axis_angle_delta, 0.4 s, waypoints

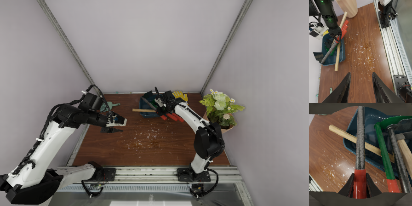R 389 -87 157, 30 46 -84, 53 -81 -25, 26. L 196 120 308, 13 -64 -76, -96 10 -25, 49. Camera -52 -63 798, 64 1 -77, 0 -100 -1

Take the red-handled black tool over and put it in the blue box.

right position: 0.3 0.1 -2.8; rotation: -0.82 0.56 -0.07 12.2; gripper: 0.0
left position: 0.0 0.0 0.0; gripper: 5.0
